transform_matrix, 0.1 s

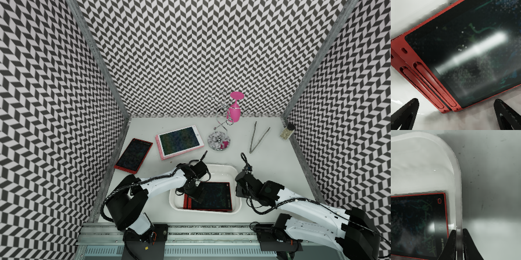R 184 -147 73, 42 16 -89, -8 -97 -21, 8. L 158 87 47, -7 -11 -99, -48 -87 13, 91. Camera -108 69 910, 63 1 -78, 0 -100 -1
right matrix: 0.903 -0.076 0.424 0.184 -0.157 -0.974 0.161 -0.147 0.401 -0.212 -0.891 0.073; gripper: 0.008
left matrix: 0.876 -0.477 -0.068 0.158 -0.482 -0.869 -0.112 0.087 -0.006 0.131 -0.991 0.047; gripper: 0.091

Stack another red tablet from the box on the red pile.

right matrix: 0.940 0.019 0.340 0.166 -0.051 -0.979 0.196 -0.140 0.337 -0.201 -0.920 0.064; gripper: 0.000
left matrix: 0.878 -0.473 -0.070 0.159 -0.479 -0.871 -0.112 0.086 -0.008 0.132 -0.991 0.035; gripper: 0.092
